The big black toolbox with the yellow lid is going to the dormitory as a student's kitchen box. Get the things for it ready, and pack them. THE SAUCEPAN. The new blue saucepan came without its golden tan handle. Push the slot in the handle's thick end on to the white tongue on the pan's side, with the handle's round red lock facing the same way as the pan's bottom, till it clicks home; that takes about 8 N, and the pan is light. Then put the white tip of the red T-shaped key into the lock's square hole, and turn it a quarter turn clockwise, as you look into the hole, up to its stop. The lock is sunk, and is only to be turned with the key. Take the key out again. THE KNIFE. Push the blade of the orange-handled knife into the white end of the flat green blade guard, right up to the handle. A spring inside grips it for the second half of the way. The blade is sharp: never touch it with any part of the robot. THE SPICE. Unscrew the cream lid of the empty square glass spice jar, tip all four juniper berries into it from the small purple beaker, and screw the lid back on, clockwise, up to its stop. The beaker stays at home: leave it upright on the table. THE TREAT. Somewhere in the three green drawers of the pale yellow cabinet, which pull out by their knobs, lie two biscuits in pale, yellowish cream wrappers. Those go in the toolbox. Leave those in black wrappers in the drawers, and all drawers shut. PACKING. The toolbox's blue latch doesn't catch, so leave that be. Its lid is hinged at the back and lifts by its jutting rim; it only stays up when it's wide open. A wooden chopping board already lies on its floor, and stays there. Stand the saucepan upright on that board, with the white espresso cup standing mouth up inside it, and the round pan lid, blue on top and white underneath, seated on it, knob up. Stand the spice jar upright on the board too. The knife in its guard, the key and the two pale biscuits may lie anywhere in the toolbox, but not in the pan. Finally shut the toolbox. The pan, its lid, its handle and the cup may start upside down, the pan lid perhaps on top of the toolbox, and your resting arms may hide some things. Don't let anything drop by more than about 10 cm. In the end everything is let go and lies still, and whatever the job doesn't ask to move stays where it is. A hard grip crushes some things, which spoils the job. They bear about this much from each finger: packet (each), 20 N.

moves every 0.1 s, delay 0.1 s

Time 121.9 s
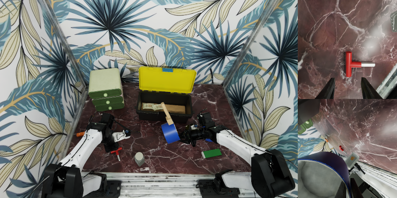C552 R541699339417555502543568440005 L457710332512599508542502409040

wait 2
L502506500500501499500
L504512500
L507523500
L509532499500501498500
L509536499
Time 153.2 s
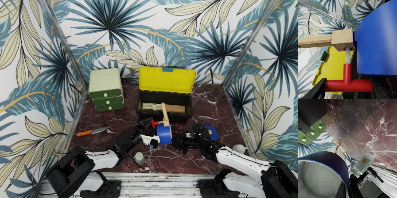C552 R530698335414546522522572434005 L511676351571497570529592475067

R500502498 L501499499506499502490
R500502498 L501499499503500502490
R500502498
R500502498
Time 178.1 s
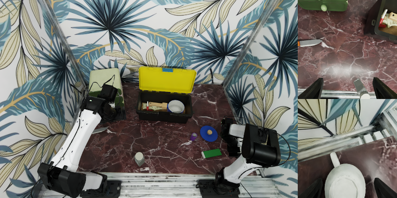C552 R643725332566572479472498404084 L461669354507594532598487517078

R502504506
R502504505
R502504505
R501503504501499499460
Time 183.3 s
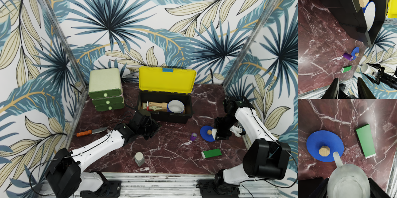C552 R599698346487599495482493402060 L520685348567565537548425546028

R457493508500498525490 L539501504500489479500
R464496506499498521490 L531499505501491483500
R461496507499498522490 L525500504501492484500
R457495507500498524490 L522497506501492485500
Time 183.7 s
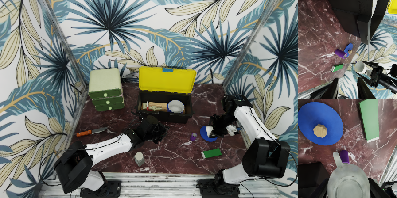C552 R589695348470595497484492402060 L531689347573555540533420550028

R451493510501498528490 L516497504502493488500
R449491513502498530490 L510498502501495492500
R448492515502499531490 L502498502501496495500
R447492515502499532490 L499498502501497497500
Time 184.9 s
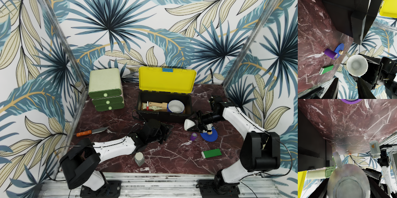C552 R557690356421562501495494400060 L535688349576546546520416551028

R482501502498499514490
R483501502498499513490
R482501501498499513490
R482502501498499513490
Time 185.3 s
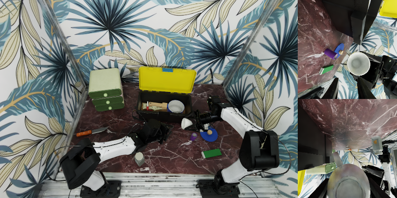C552 R554689358417556502495495400060 L535688349576546546520416551028

R484501500498499512490
R488501500498499510490
R491501499497499508490
R492501498497499507490
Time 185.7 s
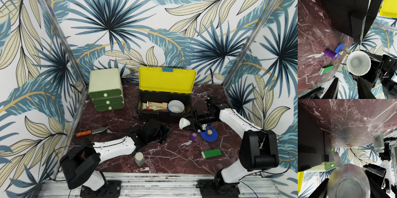C552 R552689358415552502495496400060 L535688349576546546520416551028

R492502497497498507490
R493502497497498507490
R494502497497498506490
R496501498498499504490
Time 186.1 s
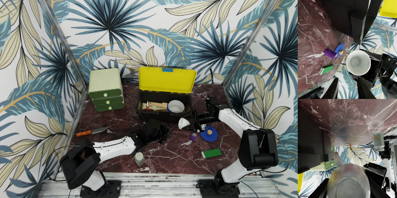C552 R551690358413549501496494400060 L535688349576546546520416551028

R497499499500499503490
R498498499
hold
hold
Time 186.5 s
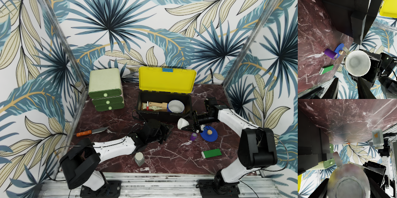C552 R549690358411546500497493400060 L535688349576546546520416551028

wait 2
L504503501
L509505502500499499500
L516510504499498498500
L522513508499497496500
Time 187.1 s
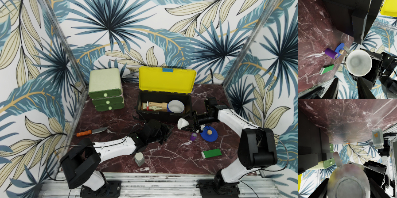C552 R549690358411546499497493400060 L536689348576546545520416551028

L518506510500496496500
L519498514501496494500
L520489516502496493500
L522490517502496493500
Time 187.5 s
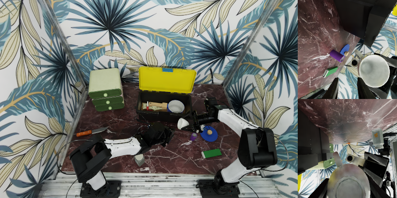C552 R549690358411546499497493400060 L540696348575548545521418554028

L518493513502496494500
L514495512502497495500
L513494512502497496500
L514493513502497496500
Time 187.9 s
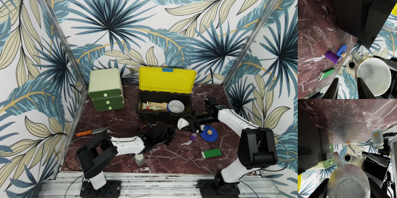C552 R550690358411546500497493400060 L544697350575547546518418554028

L515493512502498495500
L515493511501499495500
R499498500 L515493509501500495500
R499498500 L513493507501500496500
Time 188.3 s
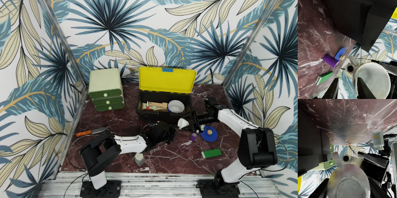C552 R550690358412547500496493400060 L546698353574546549517417553028

L510493505501500496500
L509494504501500497500
L509494504501500497500
L509494504500501497472
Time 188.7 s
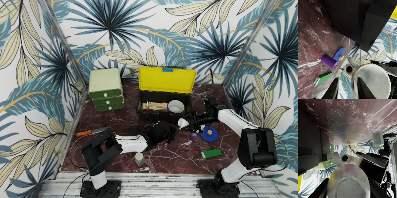C552 R550690358412547500497493400060 L546697354574546549516417553028

L509494504500501497472
L506500501499501499490
R500498500497501501490 L506500498501503499494
R499497499496502502490 L505499497501503499495
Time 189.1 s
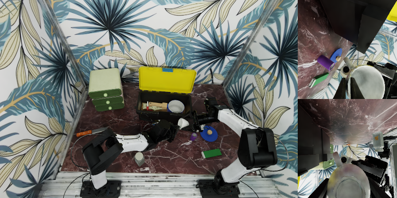C552 R550691358412548500498497400060 L547696355574544550513417554006

R499497499496502502490 L505498497502503500495
R499497499495502502490 L505498497502503500495
R499497499496502502490 L505498497502503500495
R499497499496502502490 L505498497502503500495
R499497499496502502490 L505498497502503500495
R499497499496502502490 L505498497502503500495
R499497499496502502490 L505498497502503500495
R499497499496502502490 L505498497502503500495
R499497499496502502490 L505498497502503500495
R499497499496502502490 L505498497502503500515
R499497499496502502490 L505498497502503500515
R499497499497501502490 L505498497502503500512
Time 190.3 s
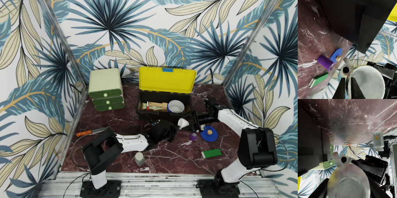C552 R550690358412547500497493400060 L547696355574544550513417554013

L503498498
R501501501504498499490 L502499498
R501501502505498499490 L502499498
R501501502504499499490 L503500498
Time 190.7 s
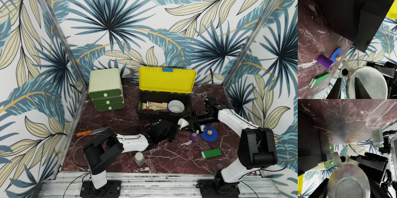C552 R549690357411546499495489401060 L548696355575543550514416553020

R501501502504499499490 L505500498
R501501501503499499490 L504500498
L503500498
L502500497
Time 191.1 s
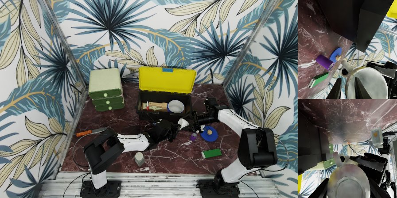C552 R549690357411546499497491400060 L549696355575543550514416552020

L502500497
L502500497
L502500497
L502500497
L501500498
L501500498
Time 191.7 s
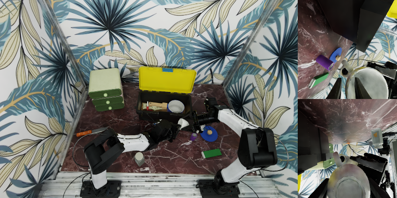C552 R549690357411546499497492400060 L549696355575543550514416552020

L502500498
L501500498
L501500498
L501500498
L501500498
L501500498
L501500498500502499500
L500500499501504499500
L500500499503507499500
L499500500504510499500
L499501500505511499500
L498501500505510500500
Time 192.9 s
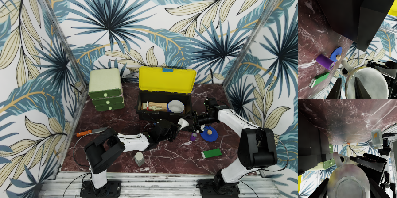C552 R550690357411546499497492400060 L549696355577543548515415551020

L497502499504508500500
L496502499503506500500
L496503499502504500500
L496503499501503500500
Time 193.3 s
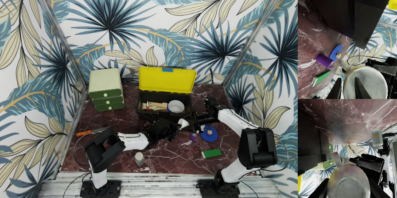C552 R550690357411546499497492400060 L550696356579541545517414548020

L496503499501503500490
L496504500501502501490
L496505499500502501494
L497504499
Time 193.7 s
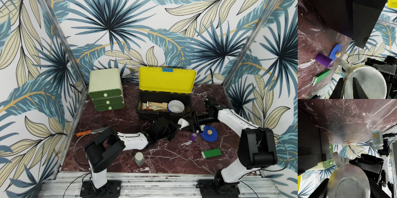C552 R550690357411546499497493400060 L549695356581540544517413547014

L498504499
L498504499
L498504499500500502487
L498504499
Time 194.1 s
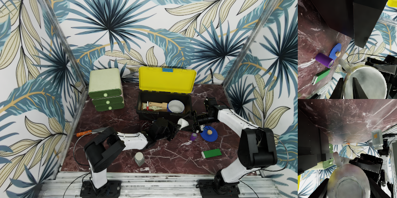C552 R549690357411546499498494400060 L549695356581539543517413547013

R500500499497501500490 L499504499500500502489
R501500498495502500490 L500503498501500502489
R501500498494502500490 L500503498501500502490
R501500498494502500490 L500503498
